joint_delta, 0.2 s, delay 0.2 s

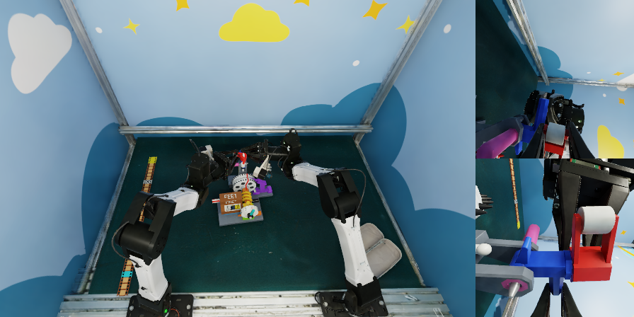R joints 23 140 97 48 -67 -92, 503 30 187, 7 100 3, -10 -2 99, 12. L joints -20 106 56 44 22 -88, 468 64 207, 72 -68 -11, 11 -5 99, 24. Camera -112 78 906, 63 -3 -78, -2 -100 2

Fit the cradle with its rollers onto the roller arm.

R501492489498516488488 L452476463511322469476
